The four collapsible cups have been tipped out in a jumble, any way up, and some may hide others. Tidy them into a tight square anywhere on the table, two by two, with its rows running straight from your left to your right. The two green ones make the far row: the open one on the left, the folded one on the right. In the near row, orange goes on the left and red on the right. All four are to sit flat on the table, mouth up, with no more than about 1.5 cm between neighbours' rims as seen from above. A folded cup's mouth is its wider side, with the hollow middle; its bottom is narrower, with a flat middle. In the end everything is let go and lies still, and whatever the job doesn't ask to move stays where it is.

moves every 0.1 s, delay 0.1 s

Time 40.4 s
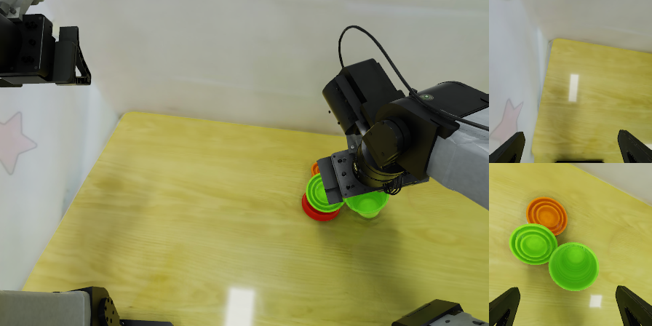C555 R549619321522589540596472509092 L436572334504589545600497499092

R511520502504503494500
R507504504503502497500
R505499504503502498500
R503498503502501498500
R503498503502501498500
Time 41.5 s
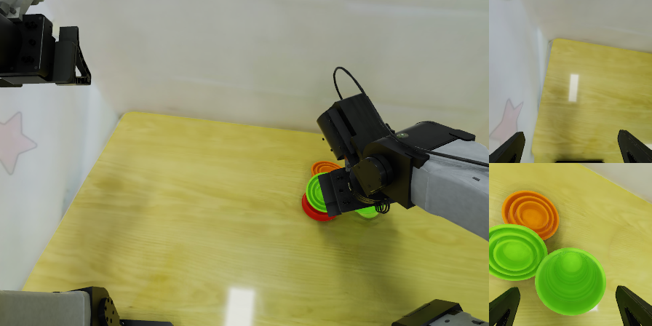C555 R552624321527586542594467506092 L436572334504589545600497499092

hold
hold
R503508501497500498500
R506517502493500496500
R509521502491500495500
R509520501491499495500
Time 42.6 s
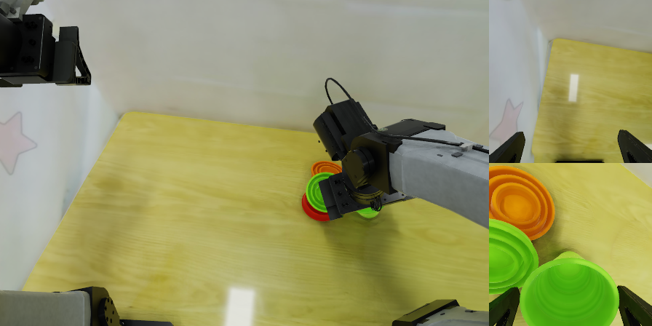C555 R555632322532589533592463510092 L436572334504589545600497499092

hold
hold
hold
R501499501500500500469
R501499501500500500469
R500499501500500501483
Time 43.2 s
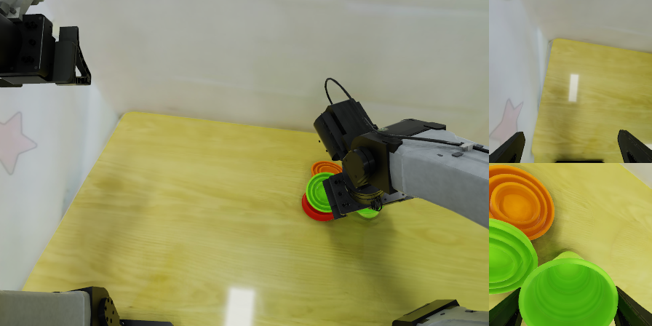C555 R555632322532589533592463510079 L436572334504589545600497499092

R500499500500500501483
R500499500500500501483
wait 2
R498482505504500502490
R497465509507500503490
R496442509508500503490
R495425510508500503490
R491422509506499503490
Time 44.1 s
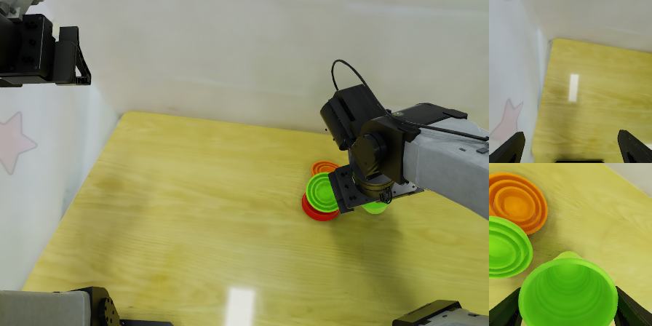C555 R556619321532589533592463510079 L436572334504589545600497499092

R488427509505498503490
R471449516503495505490
R455471524500492507490
R437497529496488509490
R427510530494487511490
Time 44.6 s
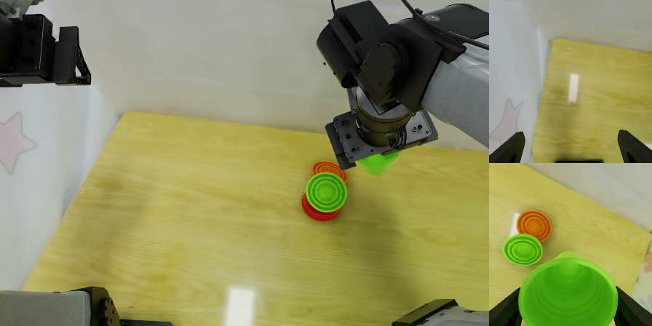C555 R546601328527590535592465517079 L436572334504589545600497499092

R420514531495486513490
R417514532495486515490
R417511531495486515490
R416509530495485515490
R415511530495483515490
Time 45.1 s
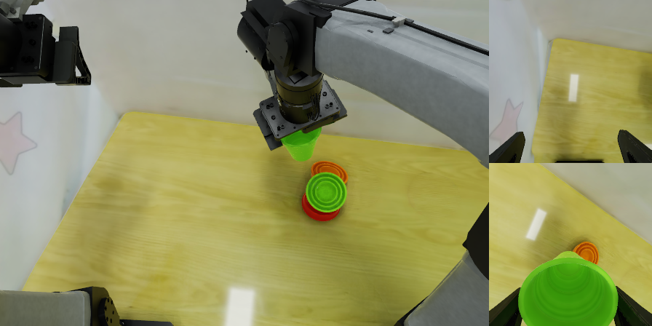C555 R517609343510595530591480535079 L436572334504589545600497499092

R414513529495482515490
R419523525495483514490
R424531521495484513490
R442533511495487510490
R457531505496490508490
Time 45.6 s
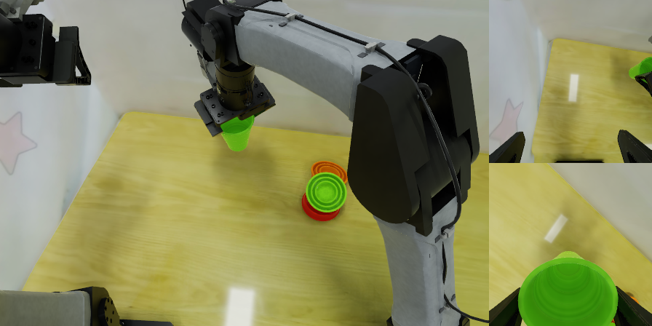C555 R491621356492597525586494551079 L436572334504589545600497499092

R471517499498493506490
R478507497499495505490
R482502495499496504490
R484501494499496504490
R485501494499496503490
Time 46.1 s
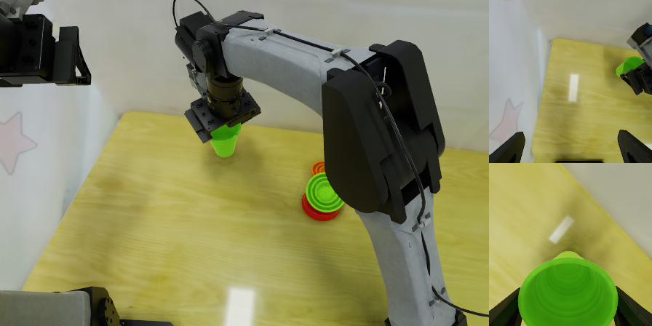C555 R487626358488596524584497554079 L436572334504589545600497499092

R486502493499497503490
R486502493499497503490
R487502493499497502490
R490503492498497502490
R493502495
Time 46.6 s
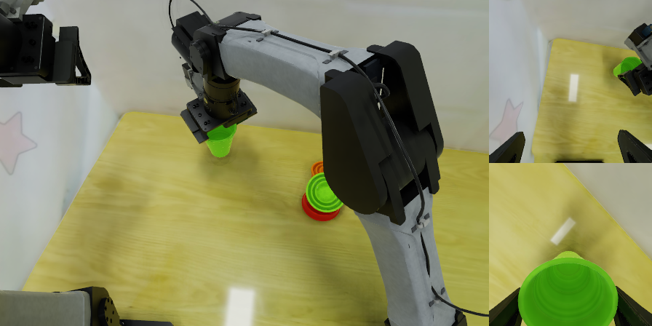C555 R484625357486596523583499556079 L436572334504589545600497499092

R497502498
R499502500
R500502500
hold
hold
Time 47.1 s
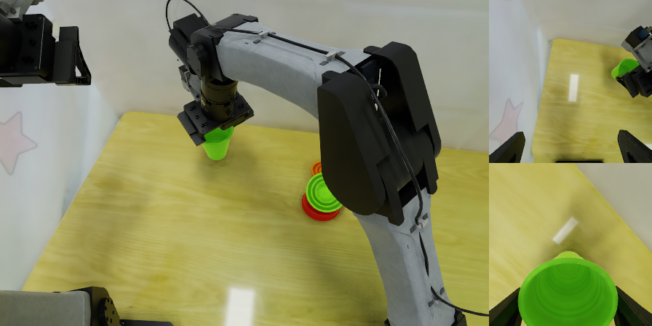C555 R484626356485596522582500557079 L436572334504589545600497499092

hold
R500506500499500499490
R500512499498500498490
R500515499498501497490
R500513499498501497490
R500507500
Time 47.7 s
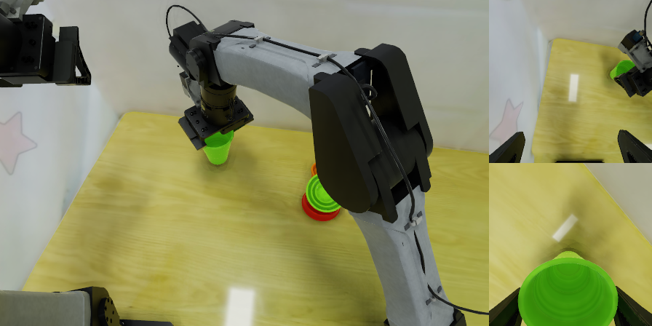C555 R484630355487597519582500557079 L436572334504589545600497499092

hold
R500498502
R500496502
R500497502
R500497502
R500497502
R500497502
R500497502501501500514
R500497502501500500514
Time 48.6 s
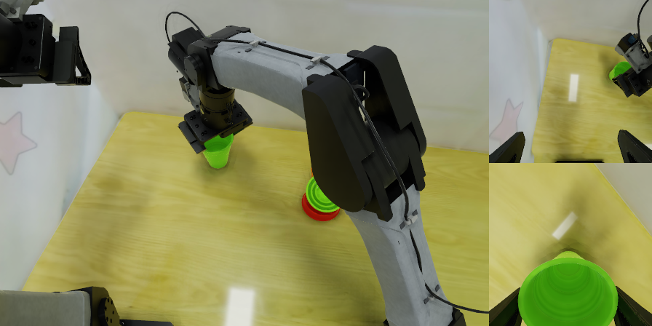C555 R483631355487597519582500557081 L436572334504589545600497499092

R498485504502500501511
R497473506503500502500
R498461505503501502500
R500457502502501502500
R513463494502505501500
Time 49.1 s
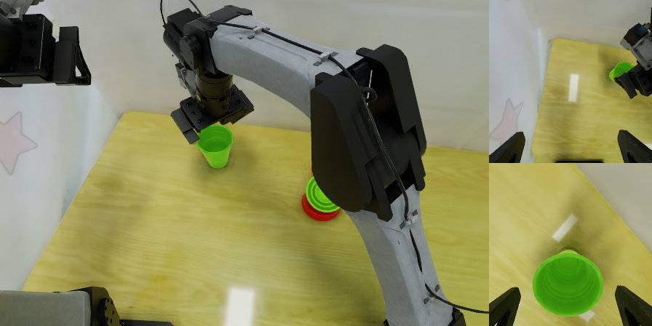C555 R483621356487597520583500556092 L436572334504589545600497499092

R525469488502508501500
R548478474501516500500
R564480466501521500500
R576484464503526500500
R580489465503529500500
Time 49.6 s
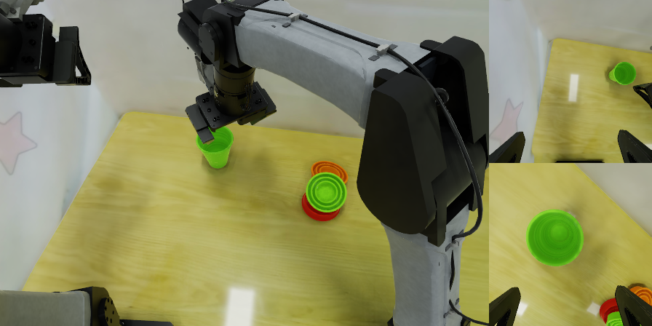C555 R498614346491597523591499542092 L436572334504589545600497499092

R581497463503530499500
R579503462503530500500
R575520465503528500500
R570536469503525500500
R554548476501519499500
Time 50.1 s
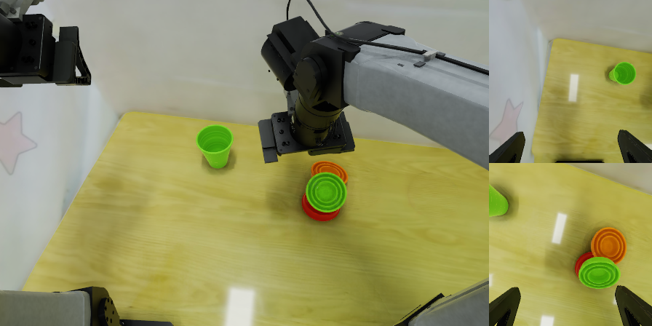C555 R530619331500595530600499504092 L436572334504589545600497499092

R539552481499513498500
R523537488499507498500
R516524490498504499500
R510512494
R509509494
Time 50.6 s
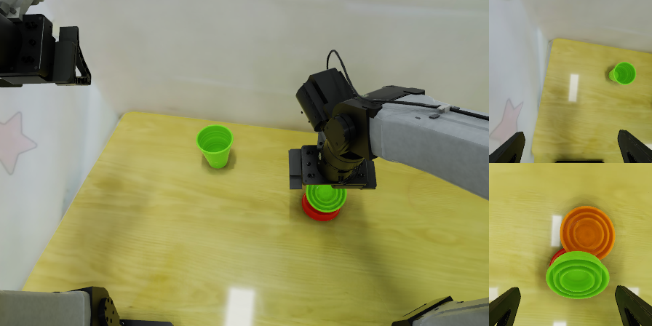C555 R536629329503595530600498496092 L436572334504589545600497499092

R508508493
R508508493
R508508493
R508508493
R506505494
R503501497
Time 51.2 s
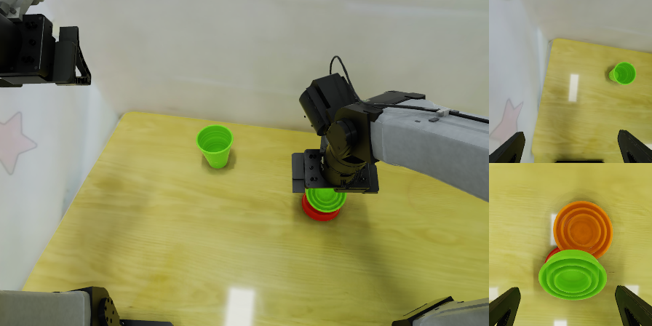C555 R538632328504596528600497495092 L436572334504589545600497499092

R501498499
R500498500
hold
hold
hold
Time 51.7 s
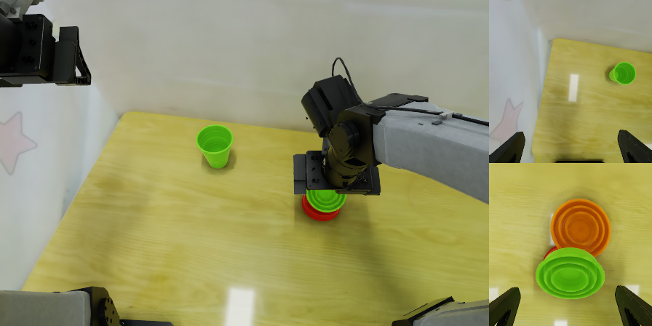C555 R538631327504596528600497495092 L436572334504589545600497499092

hold
R501510500498500498500
R502520501495500497500
R503526500492500496500
R504530498490500495500
R503520499493499497500
R501511500496499498500
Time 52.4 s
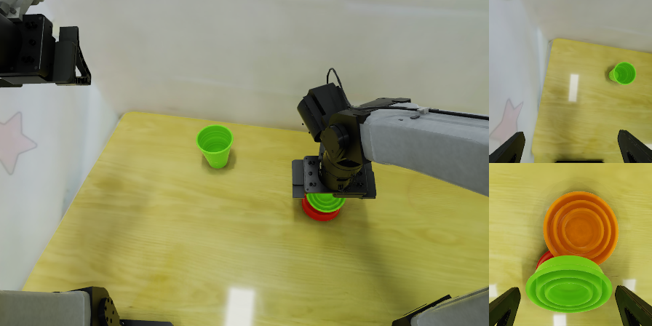C555 R539638328507597522600494494092 L436572334504589545600497499092

R500506500
R500505500
R500505500
R500505500
R500504500
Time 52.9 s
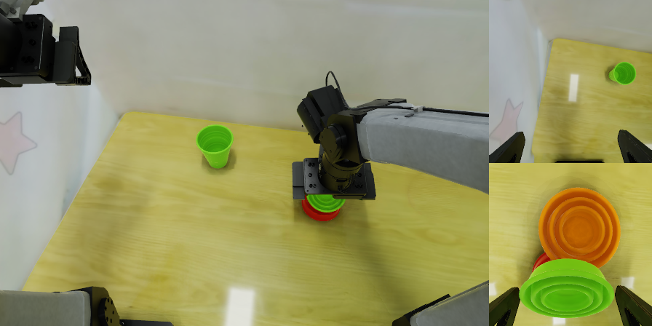C555 R539640327507598521600494495092 L436572334504589545600497499092

hold
R499500501500500500470
R499499501501500500470
R499499502501500500485
R499499502501500500485
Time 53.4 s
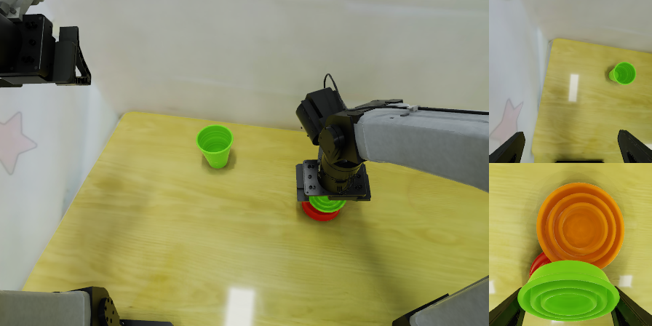C555 R539640327508598520600493495077 L436572334504589545600497499092

R499499501500500500485
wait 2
R497483506504500501490
R496467511507501503490
R496453511507501503490
R496443510507502503490
R491451512504509506490
R487462516501516508490
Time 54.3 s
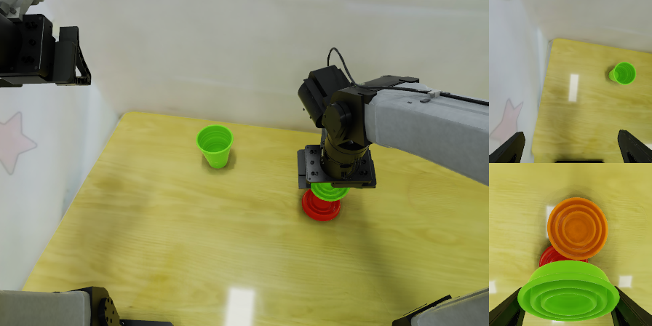C555 R538627329507597522600494494077 L436572334504589545600497499092

R478478522496528513490
R471493525491537516490
R466501526488544518490
R463502527487549519490
R461502528487551518490
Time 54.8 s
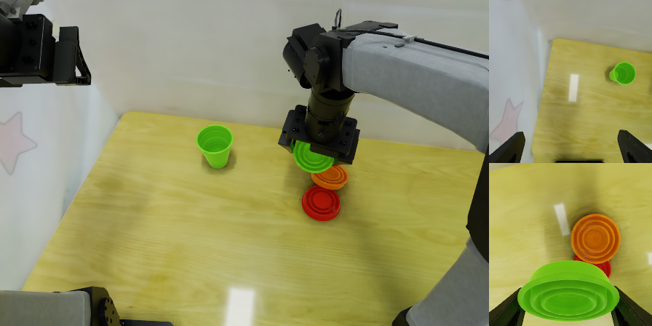C555 R527623342499600509586505449077 L436572334504589545600497499092

R459503528486553517490
R455517526485551514490
R451531525485548513490
R456541515487538510490
R460544506489528508490
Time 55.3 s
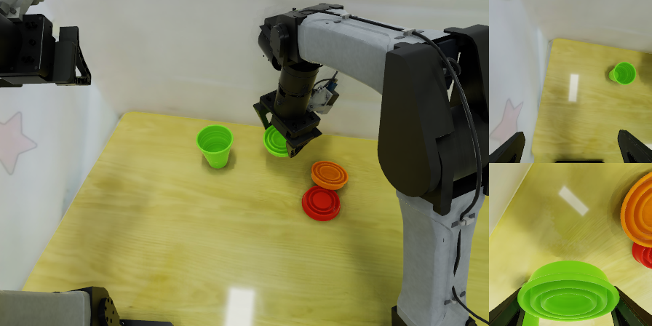C555 R515634353489599497547502412077 L436572334504589545600497499092

R471528501493517506490
R480515500496510504490
R487502501499506503490
R490498501500504503490
R491498500499502503490
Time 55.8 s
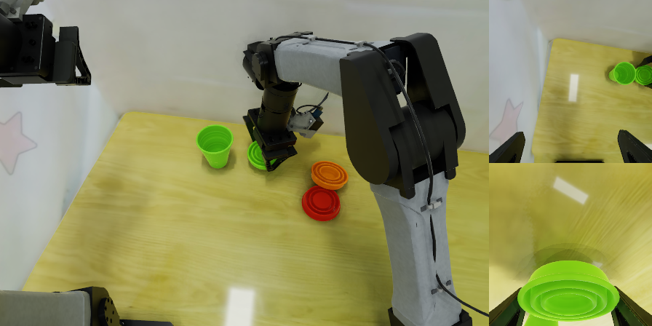C555 R509643354486599494534499406077 L436572334504589545600497499092

R492498499
R492498499
R492498499
R493498499
R495500498
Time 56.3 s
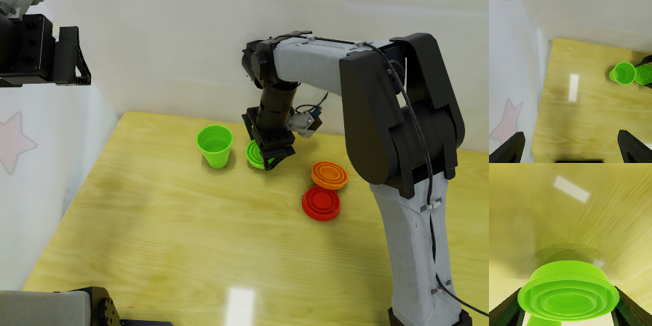C555 R508642354484599494534499406077 L436572334504589545600497499092

R498500499
hold
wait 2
R497505500
R493510500
R491513498
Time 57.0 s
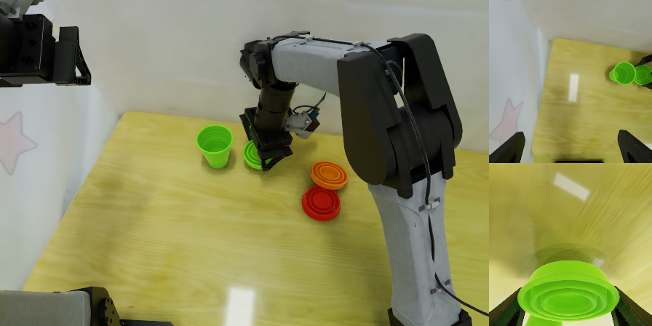C555 R506643354484598493533499406077 L436572334504589545600497499092

R491514497499500499490
R495509497
R499505499
hold
hold
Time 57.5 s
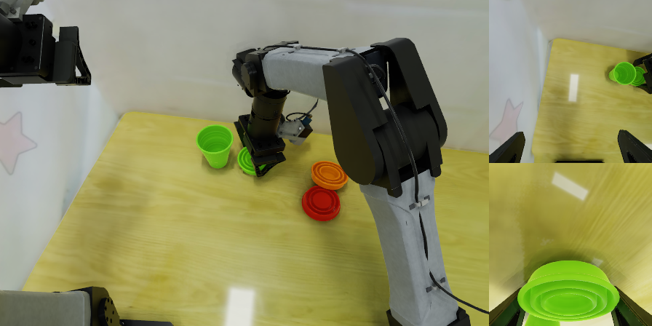C555 R504647353484598492534498406077 L436572334504589545600497499092

hold
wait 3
R500500501500500500516
R500500500500500500516
R498481506504500501512
R496462510507500502500
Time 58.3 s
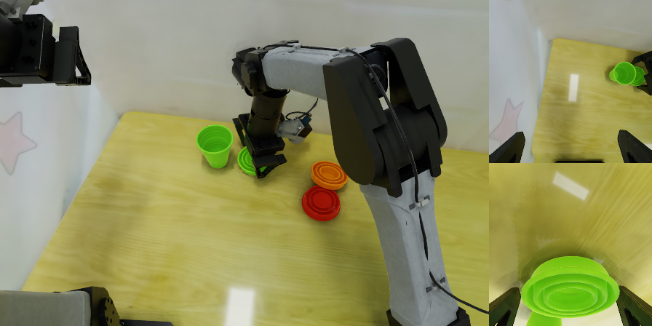C555 R503646354484598493534499406092 L436572334504589545600497499092

R498448509507500502500
R502439503506500501500
R519443497507498495500
R535451493509496489500
R560465487510493480500
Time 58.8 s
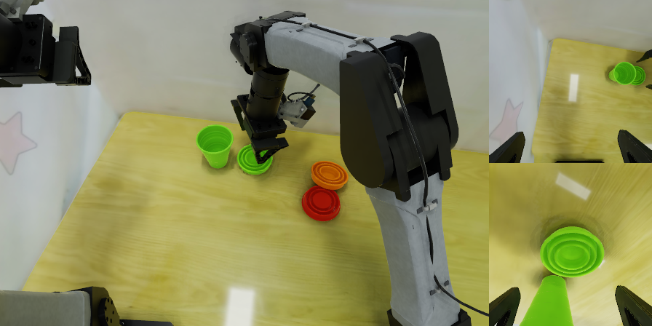C555 R505630354486599496534501406092 L436572334504589545600497499092

R579478481511490472500
R592489477508489467500
R593493478506488466500
R575504483504489472500
R558514487503491478500
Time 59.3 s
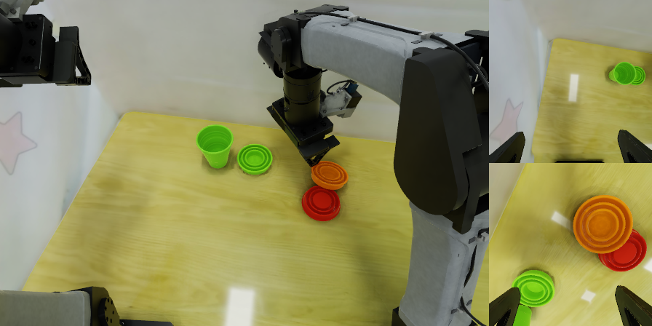C555 R532627346517598504544496410092 L436572334504589545600497499092

R539522489501494485500
R529525488500496490500
R521516491500497493500
R517508490499498494500
R514501493500498495500
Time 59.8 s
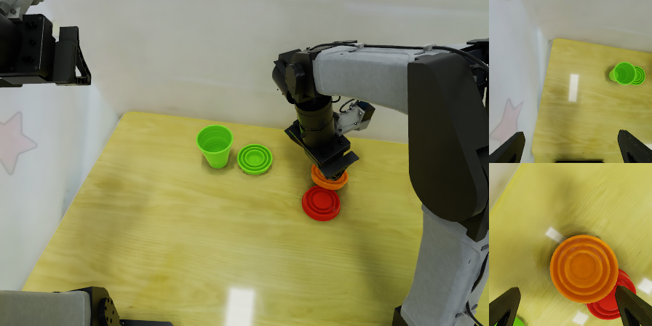C555 R539636344526596507548493412092 L436572334504589545600497499092

R513500494500499496500
R513499493499499496500
R513498493499499496500
R513498493499499496500
R513498494500499496500
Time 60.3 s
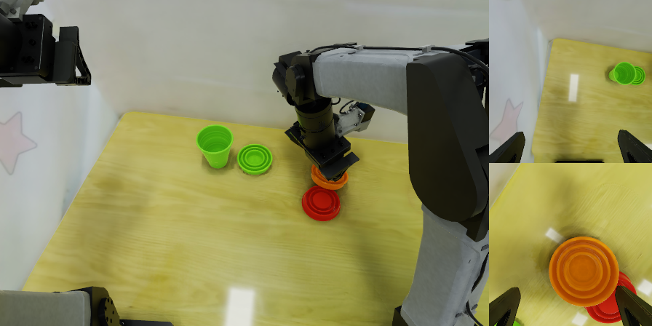C555 R540637343528596506548492413092 L436572334504589545600497499092

R510497495500499497500
R506496498
R503496500
R502498499
hold
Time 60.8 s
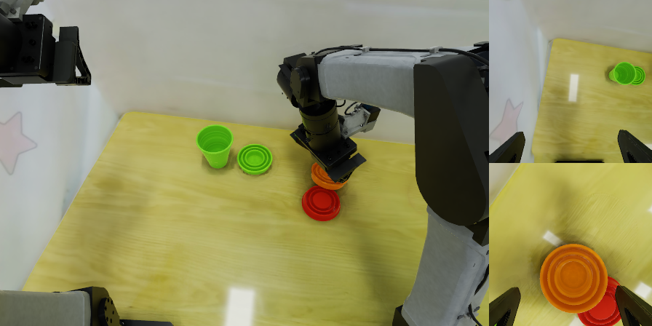C555 R543636343530595507549491413092 L436572334504589545600497499092

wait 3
R501510499497501499500
R503520497494501498500
R504527496492501497500
R505533495490500496500
R503526496493500497500
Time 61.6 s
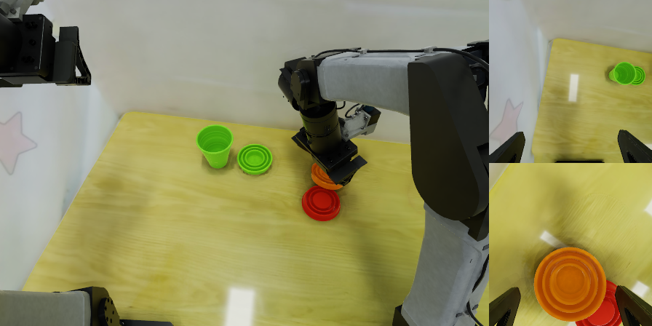C555 R544641341532595501548485414092 L436572334504589545600497499092

R501517498496500498500
R501511499497500499500
R500510499497500499500
R500510499497500499500
R500510499497500499500
R500508499
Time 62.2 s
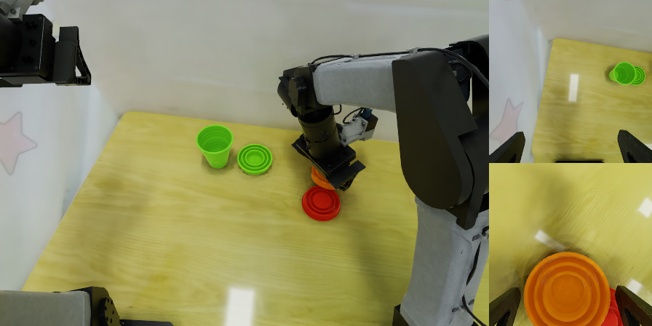C555 R544644341533595499548482414092 L436572334504589545600497499092

R500505500
R499501501500500500469
R499500502500500500469
R499500501500500500485
R499500502501500500485
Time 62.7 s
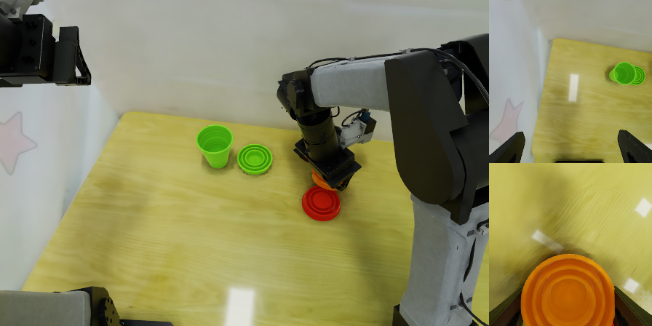C555 R544645341533594498548482414077 L436572334504589545600497499092

R499500502501500500485
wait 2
R497484506503500501490
R494468512506499502490
R493454512507499503490
R494445507507499502490
R482450501508494502490
R468459498509489501490
